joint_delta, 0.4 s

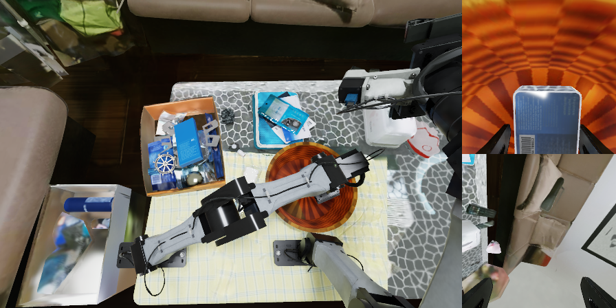R joints -10 69 103 -58 0 -111, 314 -283 466, 90 -16 -41, 44 29 85, 92. L joints -68 143 123 -52 0 0, 206 -287 31, 12 -27 -95, -93 -37 -1, 69. Camera 54 1 736, 34 -1 -94, -1 -100 1

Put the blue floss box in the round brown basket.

R500500500500500500501 L500326409534501499523
